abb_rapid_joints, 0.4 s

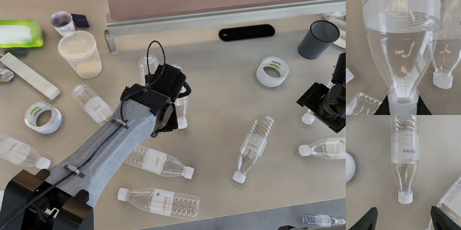R joints -27 95 65 -36 11 25, 327 -430 95, 27 -35 -89, -81 -59 -1, 74. L joints -34 111 84 -50 -9 -34, 359 19 74, 27 0 -96, 1 -100 0, 29. Camera 101 10 700, 40 -6 -91, -14 -99 0
T_ROB_R: MoveAbsJ [-26.7,94.8,64.7,-35.8,11.3,24.9], vmax, fine, tool0;
T_ROB_R: g_MoveTo 73.7;
T_ROB_L: MoveAbsJ [-34.2,111.2,84.0,-49.8,-8.6,-33.6], vmax, fine, tool0;
T_ROB_L: g_MoveTo 29.5;

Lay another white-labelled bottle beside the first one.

T_ROB_R: MoveAbsJ [-26.8,102.0,57.5,-24.2,11.2,24.8], vmax, fine, tool0;
T_ROB_R: g_MoveTo 74.0;
T_ROB_L: MoveAbsJ [-35.4,115.6,80.5,-43.2,-8.5,-34.5], vmax, fine, tool0;
T_ROB_L: g_MoveTo 14.7;
